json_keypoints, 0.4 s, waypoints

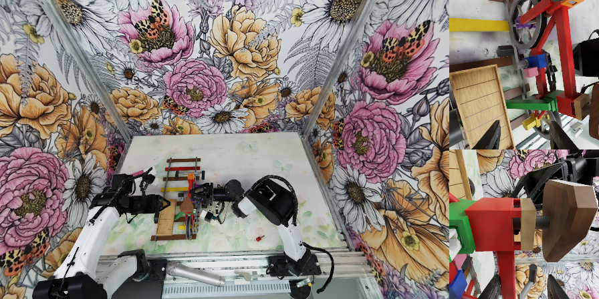R 258 105 153, 2 100 7, -2 -7 100, 45. L 213 219 157, 29 -60 -74, -20 -80 57, 47. Camera -98 -26 885, 63 -1 -77, -3 -100 0
{"right": {"points": [255.8, -14.4, 144.7, 258.4, 107.6, 120.5, 256.9, 103.1, 185.4]}, "left": {"points": [178.8, 291.6, 246.2, 206.5, 192.5, 176.0, 219.8, 245.7, 137.9]}}

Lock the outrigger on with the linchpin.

{"right": {"points": [236.6, -87.6, 143.1, 239.7, 29.1, 100.3, 246.2, 34.4, 164.6]}, "left": {"points": [178.8, 291.6, 246.1, 206.4, 192.3, 176.1, 219.9, 246.0, 137.7]}}
